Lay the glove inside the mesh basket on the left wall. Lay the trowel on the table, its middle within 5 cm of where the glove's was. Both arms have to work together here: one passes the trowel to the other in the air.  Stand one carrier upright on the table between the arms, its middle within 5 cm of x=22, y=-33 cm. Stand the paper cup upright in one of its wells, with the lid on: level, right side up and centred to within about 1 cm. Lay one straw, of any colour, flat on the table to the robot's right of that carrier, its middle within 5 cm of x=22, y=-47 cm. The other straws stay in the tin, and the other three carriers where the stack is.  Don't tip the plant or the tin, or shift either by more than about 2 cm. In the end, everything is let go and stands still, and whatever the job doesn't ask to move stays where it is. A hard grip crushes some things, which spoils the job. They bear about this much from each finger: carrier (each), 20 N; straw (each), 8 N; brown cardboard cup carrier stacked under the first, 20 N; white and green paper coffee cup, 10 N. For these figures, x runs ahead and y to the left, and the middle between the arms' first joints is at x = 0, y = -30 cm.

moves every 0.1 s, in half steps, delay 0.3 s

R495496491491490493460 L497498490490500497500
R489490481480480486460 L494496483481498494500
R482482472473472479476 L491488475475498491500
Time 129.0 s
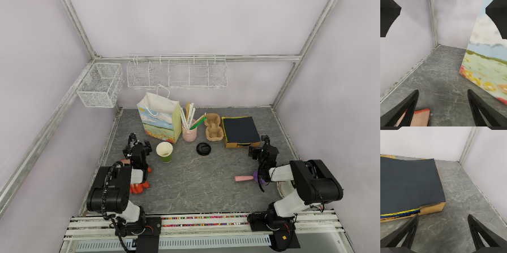C552 R600705377525541588596482481091 L422694376460530586591503541092

R480478468469466476495 L487480476472498488500
R480492468462464475500 L484492472466498486500
R479506464456464475500 L489510463460498485500
R478514458454464476500 L494524456456498486500
R480516452455464478500 L496526452456498486500
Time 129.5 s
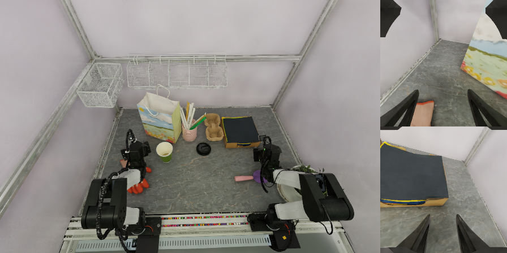C552 R598701373518549585595469498047 L420692373461543581591504541092

R479512450455462478500 L494520452458498485500
R479506448457462477500 L494512450461498483500
R479500448459460479500 L494504452465496482500
R479494448461458481500 L496500454467496482500
R477488449461456481500 L492488469478496485500
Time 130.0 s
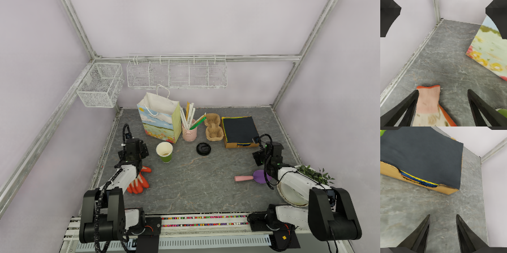C552 R594703365509568572587459527047 L419697365465566567591508540092

R475484451463454483500 L490480483486494488500
R475482449464454485500 L489484481486494488500
R473484447464454485500 L495490474482494486500
R473484449466454488500 L493502465474494483500
R471484451470456490500 L494510454469494478500
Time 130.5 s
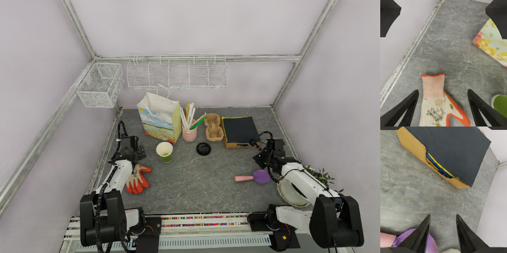C552 R592701358503582558571458556047 L418696360469577555591506542092

R476486459475462493500 L492518453467494476500
R477490465477468495500 L494520452467492476500
R476494459473466495500 L494522456469494478500
R475498449467460494500 L495522460473494477500
R472498441463454495500 L492518467478494483500
